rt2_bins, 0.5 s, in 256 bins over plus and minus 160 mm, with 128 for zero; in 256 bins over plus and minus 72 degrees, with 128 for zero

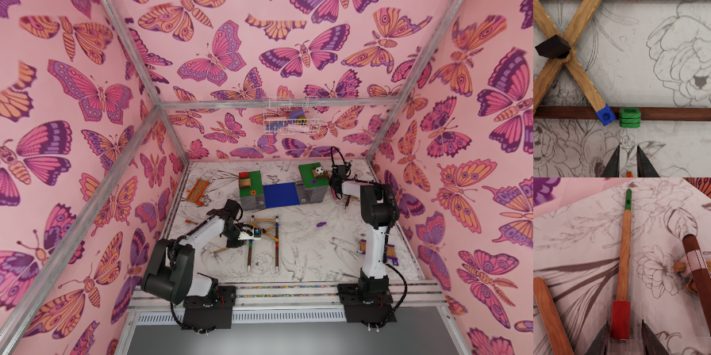R 553 -346 25, 65 -39 -65, -52 -85 0, 28. L 201 178 47, -2 -35 -94, -100 6 0, 14. Camera -121 73 886, 64 0 -77, -2 -100 -1

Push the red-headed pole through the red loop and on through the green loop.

0 132 126 121 128 128 128 173 128 128 128 128 128 128 217
